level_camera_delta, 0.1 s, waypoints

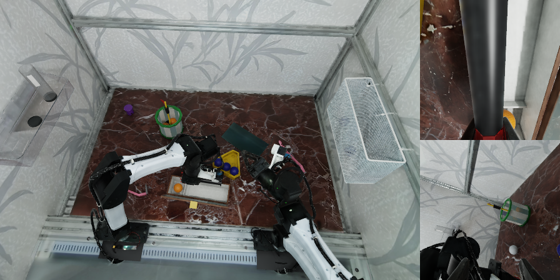R 130 739 377, -60 4 80, 30 94 18, 46. L -62 883 345, 1 100 -2, -15 -1 -99, 23. Camera 972, 0 86 51, 100 0 0

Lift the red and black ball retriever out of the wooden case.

R479523481489520500501 L498468542499504485477
